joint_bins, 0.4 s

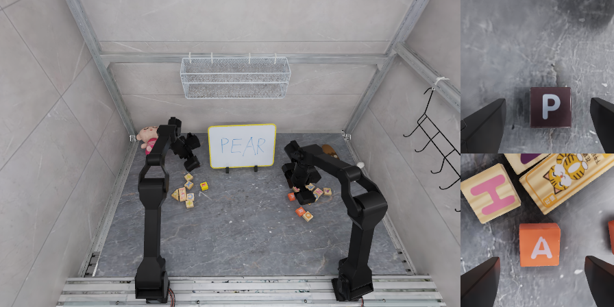R joints 16 116 85 -61 0 93, 351 -199 46, -4 -2 -100, -97 -23 4, 52. L joints 0 145 128 -63 24 61, 529 236 41, 17 -41 -90, -89 -45 4, 52. Camera -125 79 864, 64 -1 -76, -1 -100 1

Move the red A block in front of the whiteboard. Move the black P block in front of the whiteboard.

128 131 125 133 128 128 156 128 126 118 137 128 126 155
